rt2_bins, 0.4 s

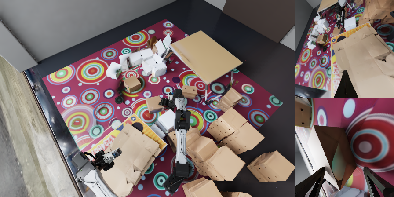R 426 -523 53, 56 25 -79, -66 -44 -61, 91. L 347 37 369, 13 -75 -65, -91 17 -37, 0. Camera 85 36 1260, 35 -37 -86, -72 -69 0

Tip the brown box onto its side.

0 121 134 131 109 155 141 6 128 128 128 128 128 128 255
